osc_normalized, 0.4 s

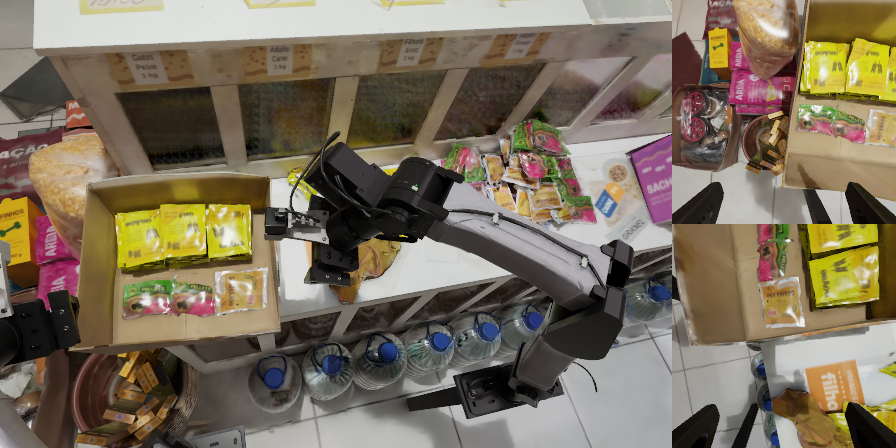R 263 54 210, 11 44 -89, 98 -20 2, 91. L 221 430 257, 56 2 -83, 5 -100 1, 90. Camera 19 134 815, 42 -19 -89, -21 -97 11

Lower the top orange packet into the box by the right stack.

[-0.001, -0.005, -0.001, -0.006, 0.003, -0.006, -1.00, 0.000, 0.000, 0.000, 0.000, 0.000, 0.000, -0.97]
